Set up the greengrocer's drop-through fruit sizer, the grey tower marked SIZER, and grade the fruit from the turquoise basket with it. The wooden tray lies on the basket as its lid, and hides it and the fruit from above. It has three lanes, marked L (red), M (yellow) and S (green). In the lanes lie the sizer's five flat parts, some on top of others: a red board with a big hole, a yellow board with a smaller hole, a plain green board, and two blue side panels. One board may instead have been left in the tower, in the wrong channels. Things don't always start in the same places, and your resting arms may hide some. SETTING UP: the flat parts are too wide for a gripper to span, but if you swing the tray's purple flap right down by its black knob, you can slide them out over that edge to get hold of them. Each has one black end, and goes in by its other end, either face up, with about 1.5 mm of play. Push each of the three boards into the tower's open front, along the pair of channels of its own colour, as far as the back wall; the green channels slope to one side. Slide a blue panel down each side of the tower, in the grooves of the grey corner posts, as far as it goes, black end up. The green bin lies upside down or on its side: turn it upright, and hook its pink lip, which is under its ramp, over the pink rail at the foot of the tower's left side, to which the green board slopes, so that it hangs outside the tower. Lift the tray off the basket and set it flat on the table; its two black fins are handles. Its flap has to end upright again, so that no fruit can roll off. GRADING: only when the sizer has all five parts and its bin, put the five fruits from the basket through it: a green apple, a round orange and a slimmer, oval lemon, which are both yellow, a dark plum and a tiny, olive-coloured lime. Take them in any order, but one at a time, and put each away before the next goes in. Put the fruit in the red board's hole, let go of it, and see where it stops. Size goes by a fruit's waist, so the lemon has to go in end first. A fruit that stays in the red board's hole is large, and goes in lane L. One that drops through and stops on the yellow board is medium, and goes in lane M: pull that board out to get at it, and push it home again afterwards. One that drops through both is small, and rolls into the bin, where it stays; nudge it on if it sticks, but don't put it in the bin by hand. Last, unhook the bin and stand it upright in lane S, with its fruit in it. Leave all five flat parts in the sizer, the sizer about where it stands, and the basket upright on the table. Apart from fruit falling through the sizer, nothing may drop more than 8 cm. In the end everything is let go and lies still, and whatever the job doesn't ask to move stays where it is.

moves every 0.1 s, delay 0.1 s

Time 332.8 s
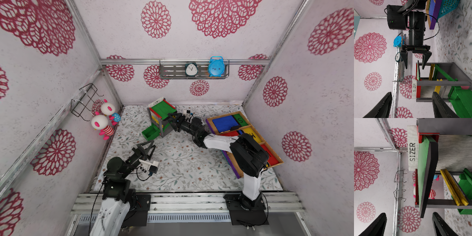C550 R491643368414497551498600503066 L476641323566499575500600502060

R491514508498501498500 L500503500
R491513507 L499503501
R491513507498501498500 L499502501
R492514507498501498500
R494513506498501498500
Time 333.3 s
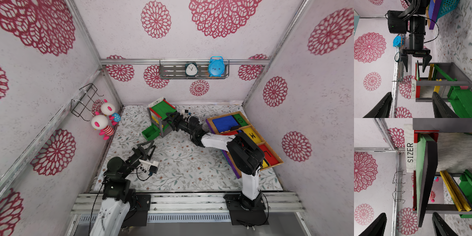C550 R488643370414497551498600503066 L476641323566499575500600501060

R497514505498501498500
R498514504497501498500
R499513503498501498500
R499513503498501498500
R499513502498500498460
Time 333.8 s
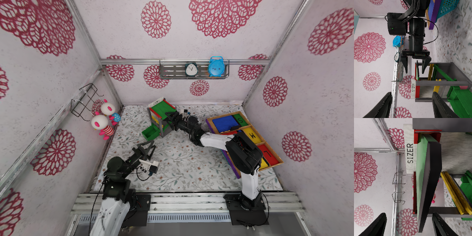C550 R487643371414497552498600503066 L476641323566499575500600501060

R499512502498500498460
R499508501499500499460
R500503500499500499474
R500499500500500500487
R500499500500500500495
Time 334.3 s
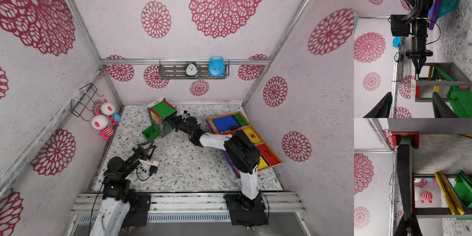C550 R487647371415500552500600501006 L476641323566499575500600501060

R500499500500500500495
R500499500500500500495
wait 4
R507487494503500502495
R514475488505499504495
R518476484505499504495
R521477481504499504495
R520478479505498504495
R521480479505498504495
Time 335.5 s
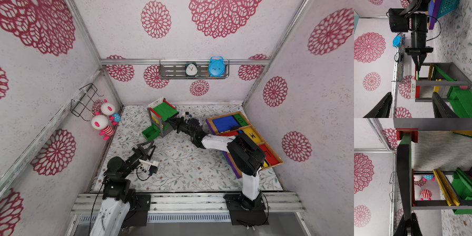C550 R490647368415501552501600500006 L476641323566499575500600501060

R522481478505499504495
R522482478505498504495
R522483478505498504495
R522484478505498504495
R522484477504498504495
